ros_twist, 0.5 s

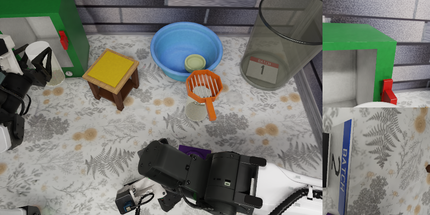R 131 12 171, 31 46 -83, 77 39 51, 90. L 431 320 246, 97 -24 7, -24 -97 8, 62. Camera -3 -2 709, 49 -2 -87, 0 -100 2

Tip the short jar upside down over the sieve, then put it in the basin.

right_twist: {linear: {x: 0.003, y: -0.018, z: 0.035}, angular: {x: 0.13, y: -0.42, z: 0.07}}
right_gripper: {position: 0.090}
left_twist: {linear: {x: -0.056, y: -0.056, z: 0.085}, angular: {x: -0.16, y: 0.33, z: -0.31}}
left_gripper: {position: 0.040}
